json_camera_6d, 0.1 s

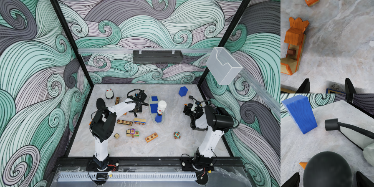R 444 127 1013, 17 -43 89, 95 32 -3, 80. L -40 134 933, -10 30 95, 99 3 10, 51. Camera 869, 0 -66 -75
{"right": {"position": [0.444, 0.127, 1.013], "rotation": [0.275, -0.844, -0.461, 0.946, 0.322, -0.025], "gripper": 0.080}, "left": {"position": [-0.040, 0.134, 0.933], "rotation": [-0.001, -0.954, 0.300, 0.995, 0.030, 0.099], "gripper": 0.051}}

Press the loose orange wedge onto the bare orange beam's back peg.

{"right": {"position": [0.444, 0.126, 1.012], "rotation": [0.275, -0.843, -0.462, 0.946, 0.322, -0.025], "gripper": 0.080}, "left": {"position": [-0.050, 0.084, 0.955], "rotation": [-0.158, -0.971, 0.182, 0.976, -0.126, 0.176], "gripper": 0.052}}
